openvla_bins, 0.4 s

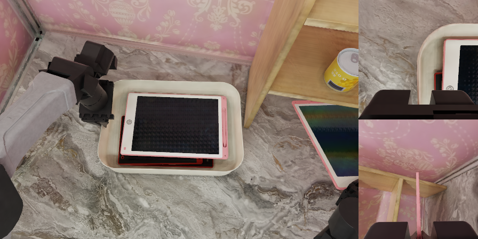R 374 117 593, 82 -38 43, 0 75 66, 4. L -197 13 777, 0 19 98, 100 4 -1, 3. Camera 775, 1 -42 -91

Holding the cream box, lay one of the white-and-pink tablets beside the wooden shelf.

161 102 184 126 142 153 0 128 128 128 128 128 128 0
